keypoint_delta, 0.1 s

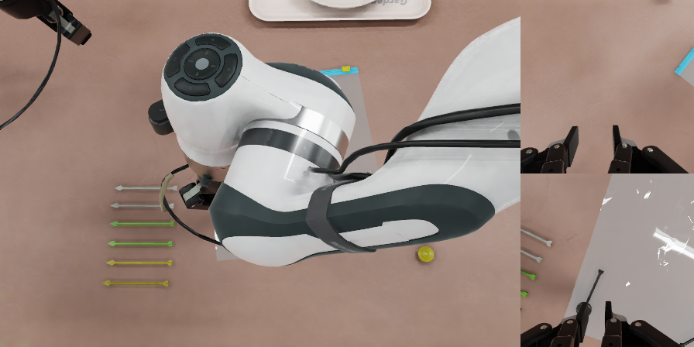R -55 794 265, 2 100 1, 89 -2 46, 22. L -292 739 507, 18 97 19, 74 0 -68, 40. Camera 865, -2 94 35, 100 2 0

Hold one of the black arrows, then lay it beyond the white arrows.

R496495494487499518506501479 L500500500497500503503500497
